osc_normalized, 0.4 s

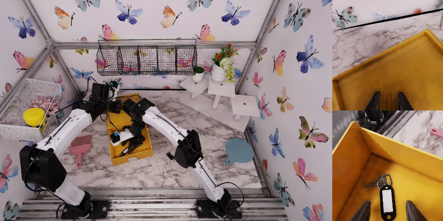R 230 119 181, -42 46 -78, 76 64 -3, 45. L 448 186 237, 70 -18 -70, -25 -97 0, 21. Camera -117 -62 893, 62 0 -78, 0 -100 0

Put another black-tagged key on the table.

[-0.002, -0.005, -0.001, 0.003, 0.005, 0.000, -0.06, 0.000, 0.000, 0.000, 0.001, 0.000, 0.000, 0.54]
